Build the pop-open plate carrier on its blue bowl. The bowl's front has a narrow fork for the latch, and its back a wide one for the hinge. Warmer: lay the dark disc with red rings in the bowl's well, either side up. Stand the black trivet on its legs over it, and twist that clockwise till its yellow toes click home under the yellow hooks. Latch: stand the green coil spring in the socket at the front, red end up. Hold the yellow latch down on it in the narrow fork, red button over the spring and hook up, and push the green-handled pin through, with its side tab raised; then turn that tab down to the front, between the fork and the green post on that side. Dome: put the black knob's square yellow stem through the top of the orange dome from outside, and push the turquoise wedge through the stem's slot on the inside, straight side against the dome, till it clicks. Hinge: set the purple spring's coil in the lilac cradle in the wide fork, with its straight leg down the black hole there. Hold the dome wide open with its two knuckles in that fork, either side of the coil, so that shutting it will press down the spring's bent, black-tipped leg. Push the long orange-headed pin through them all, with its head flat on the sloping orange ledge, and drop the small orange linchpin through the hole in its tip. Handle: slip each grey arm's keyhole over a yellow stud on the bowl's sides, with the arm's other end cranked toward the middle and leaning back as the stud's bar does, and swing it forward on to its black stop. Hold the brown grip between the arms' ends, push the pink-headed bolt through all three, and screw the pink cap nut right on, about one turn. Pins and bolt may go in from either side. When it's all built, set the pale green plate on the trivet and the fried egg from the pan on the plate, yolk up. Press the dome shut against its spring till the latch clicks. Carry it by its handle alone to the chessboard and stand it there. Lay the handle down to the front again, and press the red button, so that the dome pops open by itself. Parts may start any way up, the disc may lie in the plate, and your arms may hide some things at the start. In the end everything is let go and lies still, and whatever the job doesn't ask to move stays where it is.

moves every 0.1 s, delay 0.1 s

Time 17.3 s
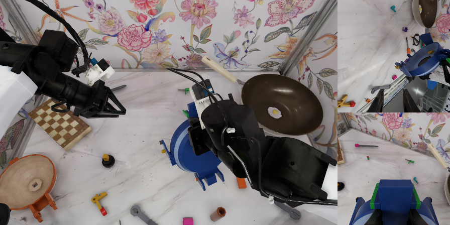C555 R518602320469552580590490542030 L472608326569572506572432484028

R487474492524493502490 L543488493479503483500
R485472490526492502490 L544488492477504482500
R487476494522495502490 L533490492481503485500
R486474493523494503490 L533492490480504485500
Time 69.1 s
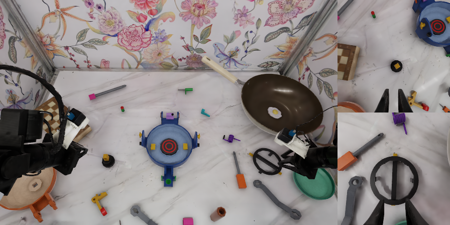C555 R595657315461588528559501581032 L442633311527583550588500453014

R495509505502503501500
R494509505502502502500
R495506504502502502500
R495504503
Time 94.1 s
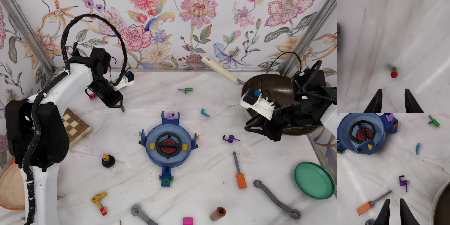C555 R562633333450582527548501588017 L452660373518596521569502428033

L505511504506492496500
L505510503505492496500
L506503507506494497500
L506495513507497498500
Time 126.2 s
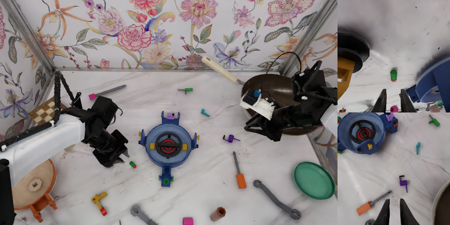C555 R562633333450582527548501588016 L465664317534594498567477570021

L512516510506497500500
L507514511504497500500
L503513508502497500500
L501510505
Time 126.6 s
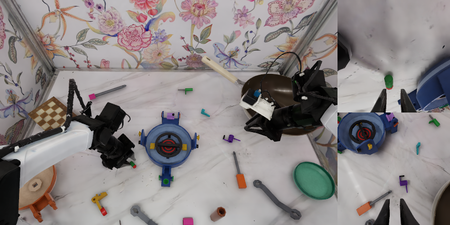C555 R562633333450582527548501588016 L470669317535594501567474569021

L500509503500498501500
L501508502
L500509501499499502500
L499508499
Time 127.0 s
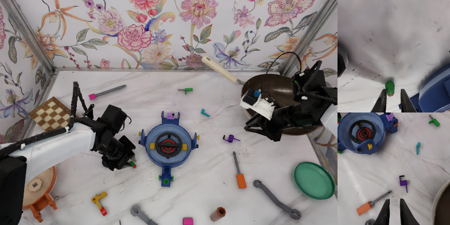C555 R562633333450582527548501588016 L470672316535594500568475569021

L498507499498499502500
L498505500
L498504501
L498503502
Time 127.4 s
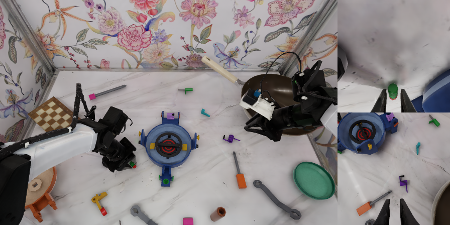C555 R562633333450582527548501588016 L470673315535594498568476569021

L498502502
L498502502500498502478
L498502502500498502478
L498502502500498502488
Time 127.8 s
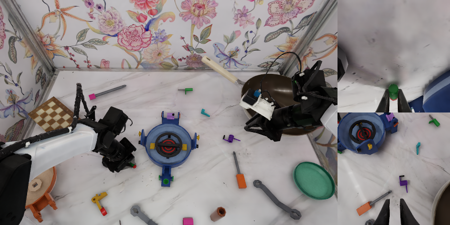C555 R562633333450582527548501588016 L470673315534594498568477570012

L498501502500499501488
L498501501500499501488
L499501501
L499501501
L498501501
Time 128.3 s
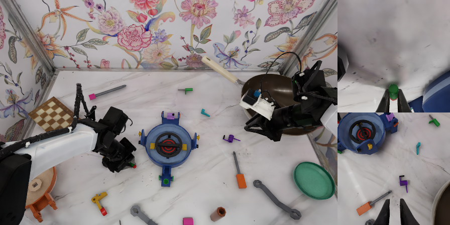C555 R562633333450582527548501588016 L470673315534594498567477570012

L498501501
L499501501
L499501501
L499501501
L499501501
L499501501
L499501501
L499501501
L499501501
L499501501
R486495500503497499518 L497492502500499500490
R473489500507494498518 L496484503499498499490
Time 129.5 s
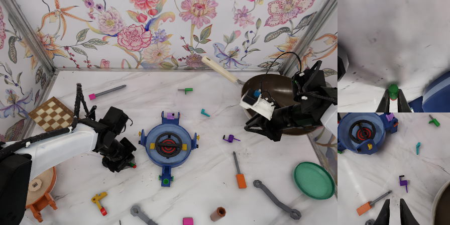C555 R562633333450582527548501588024 L470673315534594498567477570012

R468486500509493497510 L497479503498498498490
R466481496510495498500 L503466502497497492490
R468479493509498499500 L509455501495496487490
R466479490508500500500 L513447499494495484490
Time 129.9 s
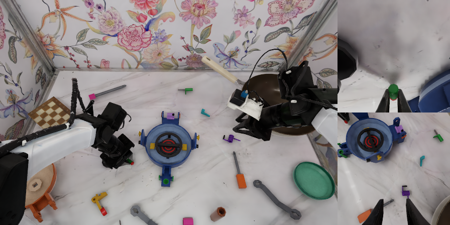C555 R550628331448581528539493592034 L468669318532595498565479573012

R466478490507500501500 L521441498494495481490
R466479490506501502500 L527439495493496479490
R467479491506502502500 L531438493492496478490
R478485496505503501500 L525451491493497482490
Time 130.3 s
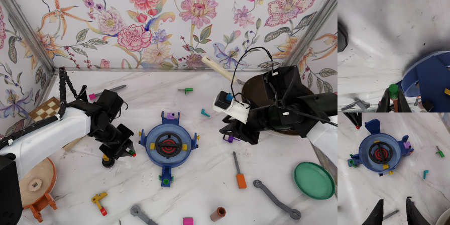C555 R539622326446579530535488593034 L471658321541591497559476577012

R478483496506503502500 L527453491493497482490
R475482495506503503500 L531452491492497482490
R467478492508502504500 L537446494492497480490
R462477490509500506500 L542445495491497478490
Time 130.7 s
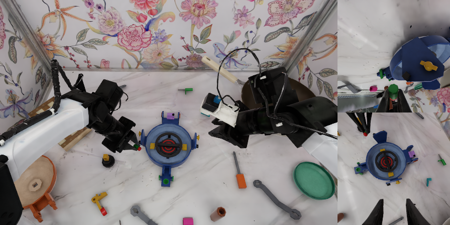C555 R530619322445577531533486593034 L477649322550586495553474581012

R462478491509501507500 L543450493488497478490
R465481494509502508500 L540456491486497479490
R475486498507503507500 L532463491488498482490
R483492504507504506500 L529464490489499482490
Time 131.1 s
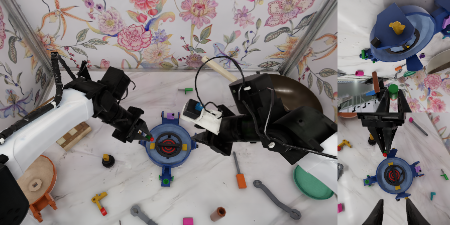C555 R517614315439573532529483594034 L487639324562579493546472584012

R487496508506504506500 L527466491489500482490
R487498509506503505500 L527466492490500482490
R487497508506501505500 L525468492491501483490
R488495508506501505500 L522469491492501484490
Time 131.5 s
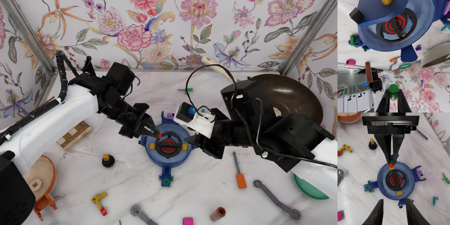C555 R513615315438570534531482593034 L493635324568572489541475588012

R490497508505502505500 L520470492494501485490
R492497507504502504500 L518470493493501484490
R494496507504502503500 L518470495493501482490
R496494507504502503500 L518470496492501481490
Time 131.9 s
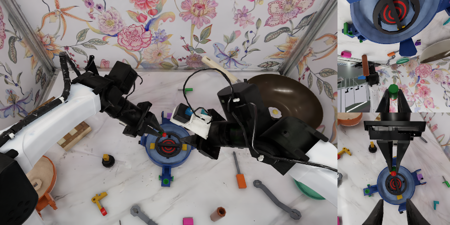C555 R511616316436568535531481593034 L496632324573567486538478590012

R497495506504502502500 L517470496491501480490
R497496506503502502500 L515471495493502483490
R498496505503502502500 L511473495496502485490
R498497505502501502500 L508474495498503487490
